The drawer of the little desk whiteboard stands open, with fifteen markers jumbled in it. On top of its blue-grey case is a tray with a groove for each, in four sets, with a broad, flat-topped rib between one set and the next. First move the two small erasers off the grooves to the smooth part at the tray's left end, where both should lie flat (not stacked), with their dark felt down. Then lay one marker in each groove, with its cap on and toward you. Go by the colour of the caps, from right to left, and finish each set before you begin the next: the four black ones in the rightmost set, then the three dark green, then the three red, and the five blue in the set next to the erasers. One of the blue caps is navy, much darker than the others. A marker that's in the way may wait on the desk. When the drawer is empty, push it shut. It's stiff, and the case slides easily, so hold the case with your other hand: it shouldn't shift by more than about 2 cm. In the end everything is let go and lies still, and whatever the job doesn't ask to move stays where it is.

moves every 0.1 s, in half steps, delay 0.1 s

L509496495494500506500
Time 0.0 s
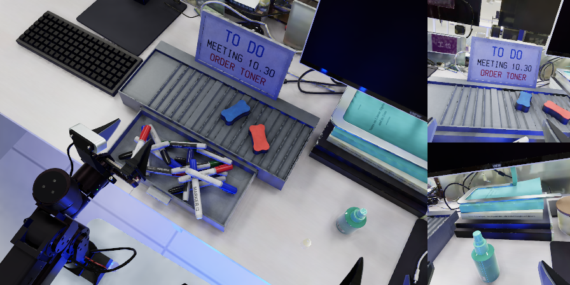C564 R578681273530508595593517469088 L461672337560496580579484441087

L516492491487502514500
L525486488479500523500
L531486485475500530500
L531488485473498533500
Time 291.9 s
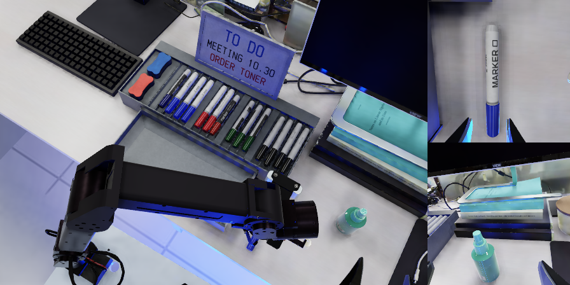C564 R578681273530508595593517469088 L527706297514597522586500449028

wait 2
L503520505502500499500
L506542510
L510558515
L511558517
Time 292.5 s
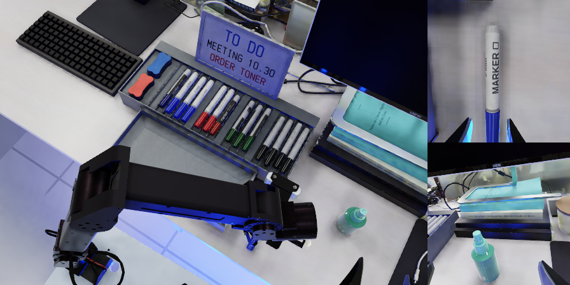C564 R578681273530508595593517469088 L527712299513596523586501450028

L511544512
L509534509
L508524507
L506522506
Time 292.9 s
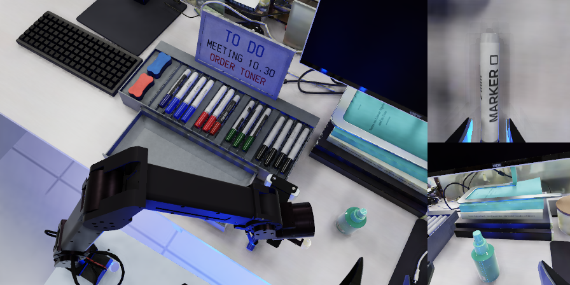C564 R578681273530508595593517469088 L529719300513596523586500450028

L502514503501502497478
L501508502499502498478
L503502501500502500488
L503500501500502500493
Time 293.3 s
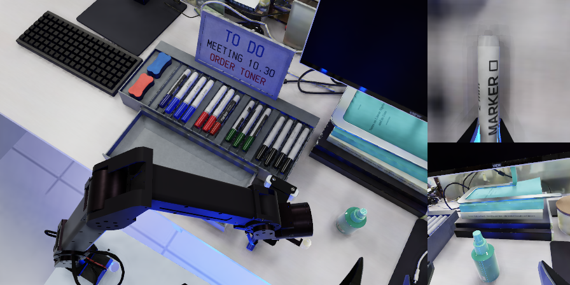C564 R578681273530508595593517469088 L529721301514596524586500450014

L503500501500500500493
L500500500500500500493
L500482500
L500466500
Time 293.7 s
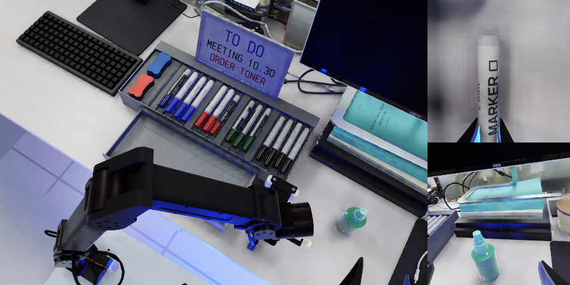C564 R578681273530508595593517469088 L529721301513596524586500449014

L495436507
L490414515
L478414530
L468428541
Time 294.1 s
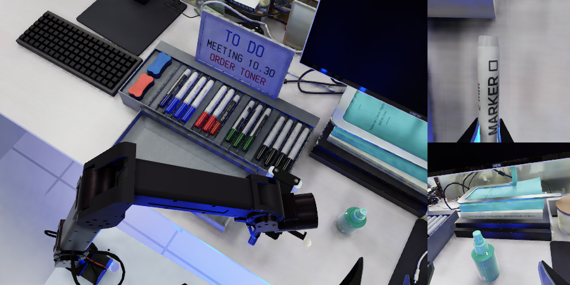C564 R578681273530508595593517469088 L528708304515596524586499450014

L476460527
L490482508
L497496495
L500496496
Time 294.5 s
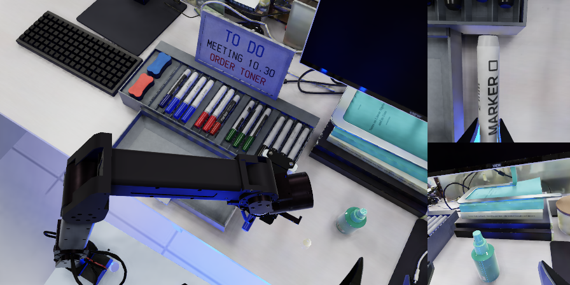C564 R578681273530508595593517469088 L525703308513596524587501450014

L500496496
L500496496
L500498496
hold
hold
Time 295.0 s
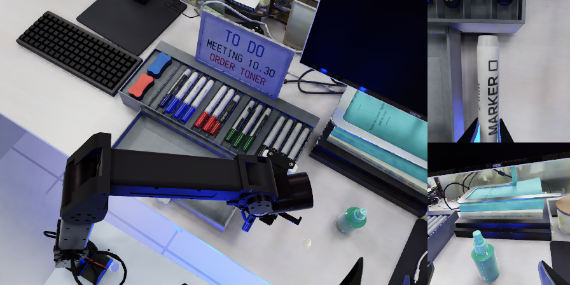C564 R578681273530508595593517469088 L525703307514596524586500449014

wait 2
L486496524
L471492546
L462488564
L460488568
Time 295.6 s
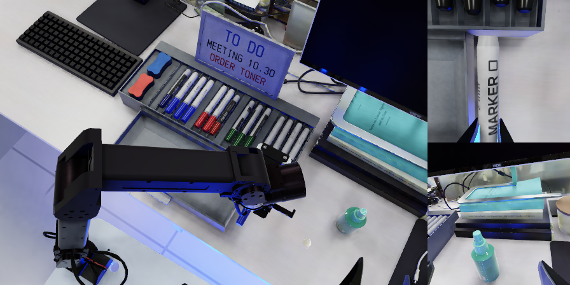C564 R578681273530508595593517469088 L520701314513596523587500450014

L460490563
L476494543
L476492543
L470492549
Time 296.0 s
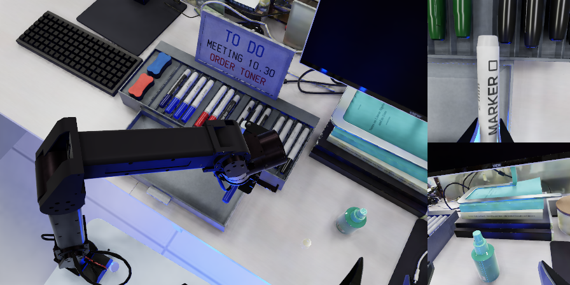C564 R578681273530508595593517469088 L514700323514596523586500449014

L459488566
L475494546
L475494541500504500490
L468494550
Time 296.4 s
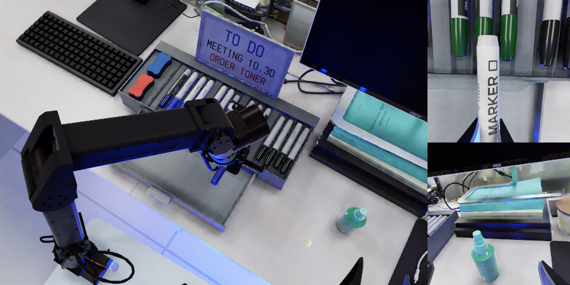C564 R578681273530508595593517469088 L508698332514596523586499449014

L457490567
L472494545
L475496541
L469494551
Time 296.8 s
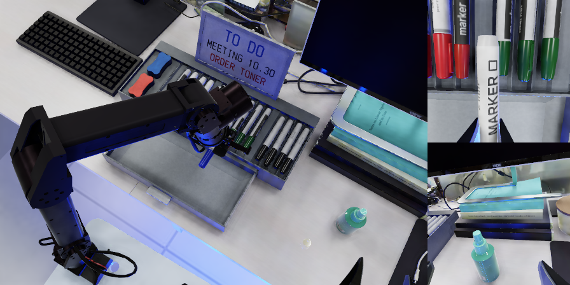C564 R578681273530508595593517469088 L501697342514597522586499449014

L460492568
L475492546
L476496543502504499490
L469498551
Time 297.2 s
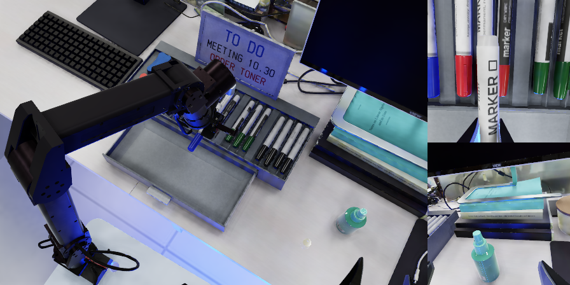C564 R578681273530508595593517469088 L495696351514596522586499449014

L458498569
L476500548
L479502544
L472502552498504501490
